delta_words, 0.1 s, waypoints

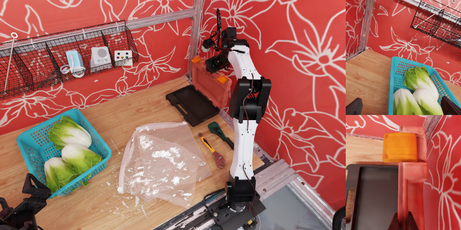R 182 531 782, -29 77 57, 84 -8 54, 11. L -431 528 191, -59 3 80, 74 -36 56, 94. Camera 742, 1 75 67, 100 -1 0

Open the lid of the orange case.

R right 1 away 1 tipright 1 open 35 L right 0
